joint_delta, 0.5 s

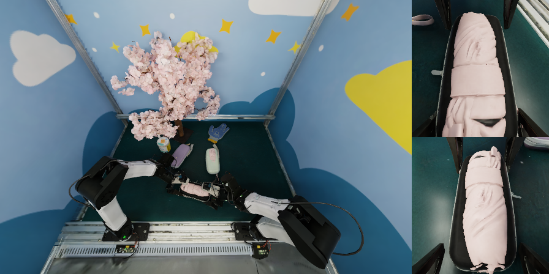R joints 42 73 12 14 -27 -26, 166 -78 37, 20 73 -65, 96 -27 -1, 89. L joints -27 106 47 -21 48 76, 207 53 27, -26 -72 -64, -95 31 3, 80. Camera -52 -54 803, 63 -2 -78, -1 -100 2

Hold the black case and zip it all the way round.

R517566492585523523501 L504502498507485487459
